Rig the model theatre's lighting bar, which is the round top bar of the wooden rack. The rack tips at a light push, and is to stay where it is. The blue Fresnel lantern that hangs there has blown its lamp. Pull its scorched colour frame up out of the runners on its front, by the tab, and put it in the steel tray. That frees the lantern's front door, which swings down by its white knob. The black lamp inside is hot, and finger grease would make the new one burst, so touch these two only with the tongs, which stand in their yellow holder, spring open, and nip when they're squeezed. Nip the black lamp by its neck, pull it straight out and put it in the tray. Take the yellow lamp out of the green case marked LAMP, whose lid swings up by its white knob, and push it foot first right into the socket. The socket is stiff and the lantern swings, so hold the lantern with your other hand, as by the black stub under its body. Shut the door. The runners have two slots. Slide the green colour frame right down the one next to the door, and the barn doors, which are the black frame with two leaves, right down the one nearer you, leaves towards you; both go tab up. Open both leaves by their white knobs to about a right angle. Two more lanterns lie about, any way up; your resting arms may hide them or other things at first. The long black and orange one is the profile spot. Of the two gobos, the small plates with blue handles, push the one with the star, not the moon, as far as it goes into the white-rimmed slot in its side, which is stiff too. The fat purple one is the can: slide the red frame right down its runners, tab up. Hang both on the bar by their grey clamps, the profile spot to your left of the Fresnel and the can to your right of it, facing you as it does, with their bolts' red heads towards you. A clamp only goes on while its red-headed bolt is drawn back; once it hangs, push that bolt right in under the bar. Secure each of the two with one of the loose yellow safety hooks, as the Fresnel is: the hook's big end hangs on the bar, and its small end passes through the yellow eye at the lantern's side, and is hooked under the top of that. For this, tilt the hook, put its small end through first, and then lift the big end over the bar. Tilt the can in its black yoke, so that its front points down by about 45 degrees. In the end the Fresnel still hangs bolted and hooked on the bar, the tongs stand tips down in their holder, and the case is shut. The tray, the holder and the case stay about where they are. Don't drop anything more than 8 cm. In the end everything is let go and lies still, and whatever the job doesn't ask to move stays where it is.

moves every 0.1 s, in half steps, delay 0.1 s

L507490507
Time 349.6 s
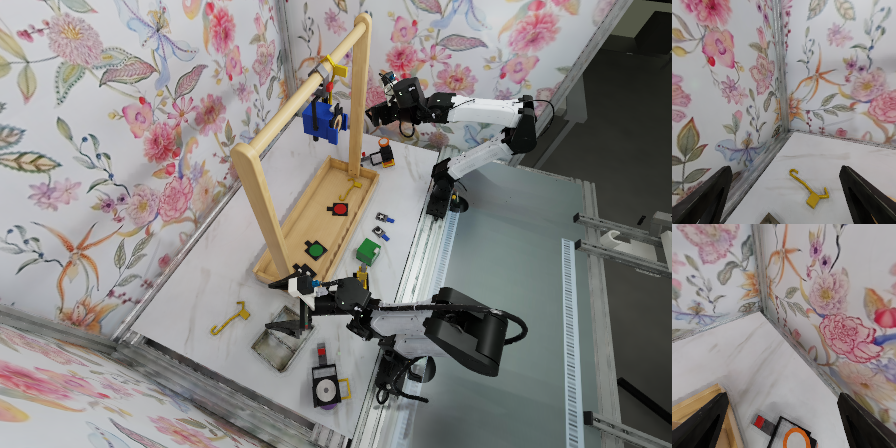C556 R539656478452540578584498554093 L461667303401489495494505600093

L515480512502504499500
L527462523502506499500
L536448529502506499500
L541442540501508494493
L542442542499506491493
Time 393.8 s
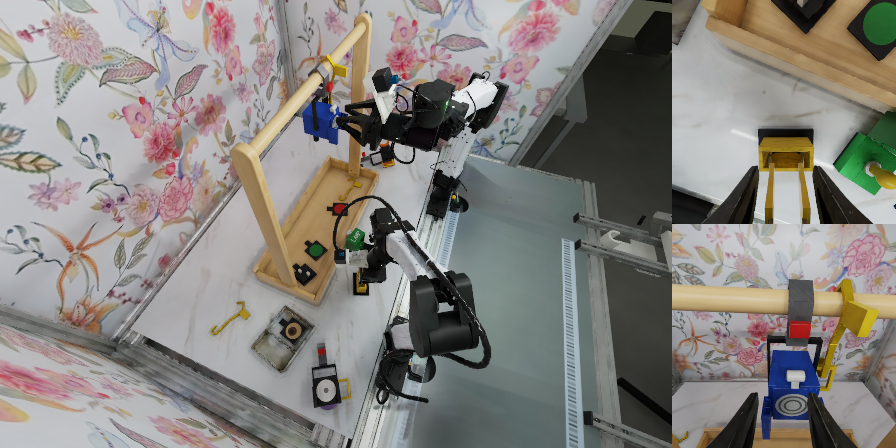C556 R506600389409501541541497591042 L520705339465594502502499600047

R504494499
R503494501
R503494501
R504494502
R504494502
R504494502
R504494499
R504494499 L500500500502500499475
R504494502 L500500500502500499475
R504494502 L502500499500500500487
R504494502
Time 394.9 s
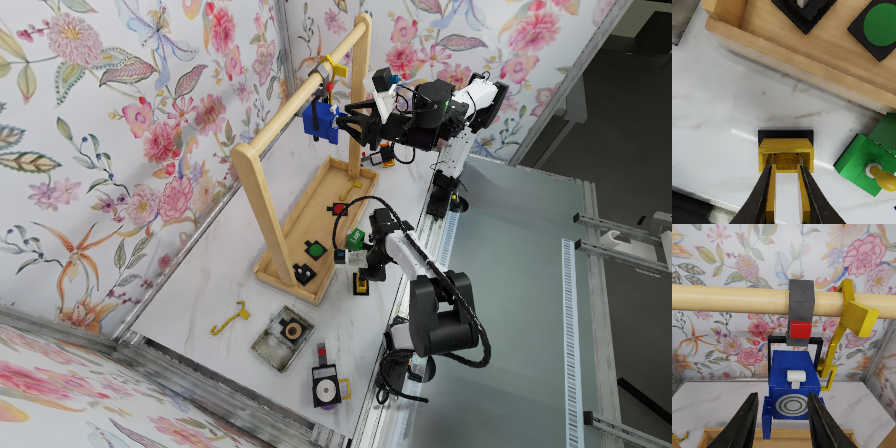C556 R506600389409501541541497591042 L519705339465594502502499600024

R504494502
R504494502
R504494502
R505494504
R505494504
R505494504
R505494504
R505494504
R505494504
R505494504
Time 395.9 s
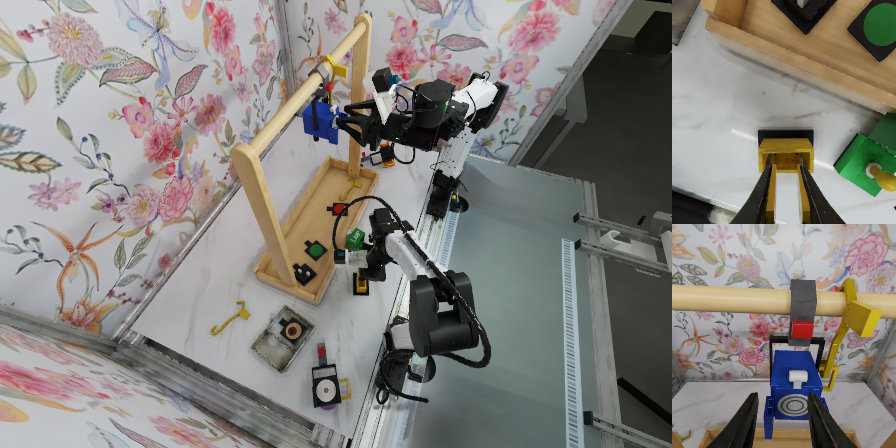C556 R506600388408501540540498592042 L519705339465594502502499600024

R505496504
R504498502
hold
hold
hold
hold
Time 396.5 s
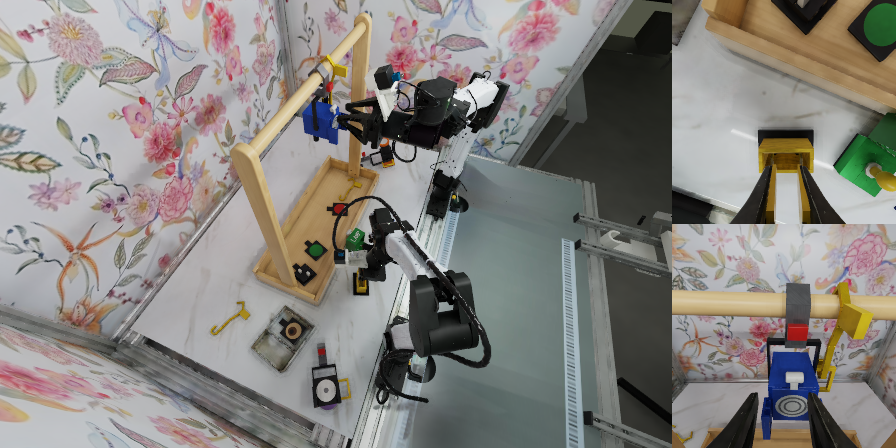C556 R506600389408501540540499592042 L519705339465594502502499600024

hold
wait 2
R492500510500500500494
R486502519500500500494
R484502520
R484500520
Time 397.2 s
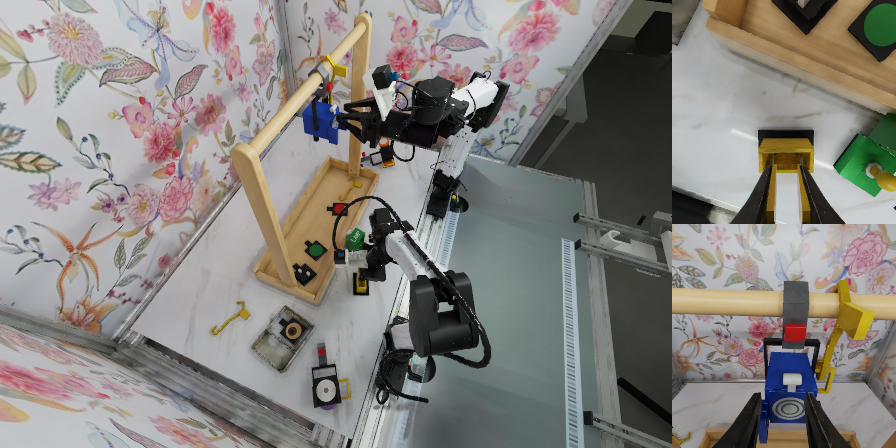C556 R505600392409501541541499591037 L519705339465594502501499600024

R486498514
R484500513
R490500507
R489500505
R486500504
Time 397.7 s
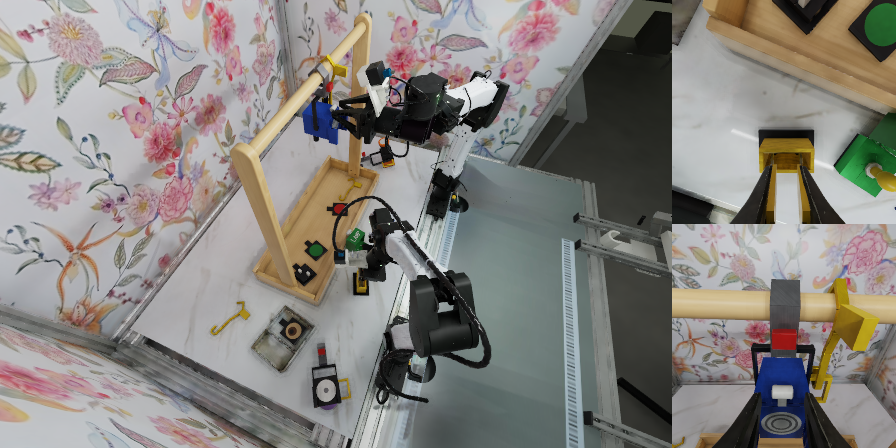C556 R503600394409501540540499591037 L519705339465594502501499600024

R484500508
R483500507
R487500502
R491500497
R492500496
